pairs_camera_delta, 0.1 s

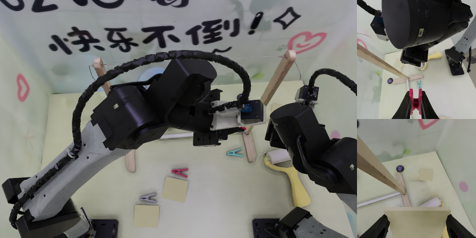R 277 12 637, 21 -33 92, 97 18 -15, 75. L 120 13 514, 82 17 55, -7 98 -20, 15. Camera 872, 0 -41 -91

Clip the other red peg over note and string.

R: position x=-25 y=-36 z=-55 rotation rx=+19.1 ry=+6.2 rz=-5.5 grip=-5 | L: position x=-7 y=-49 z=-78 rotation rx=+6.7 ry=+18.7 rz=-5.4 grip=-5
